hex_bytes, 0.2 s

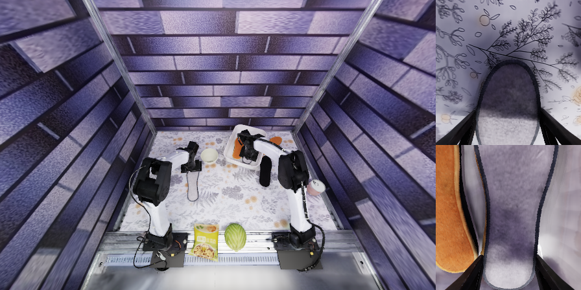R 203 759 513, 11 96 24, 91 0 -40, 64. L -164 784 433, -2 98 19, 99 0 10, 80. Camera 798, 0 77 64, 100 0 0

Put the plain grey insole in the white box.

7F48028068008008005C07FF800807800800800308
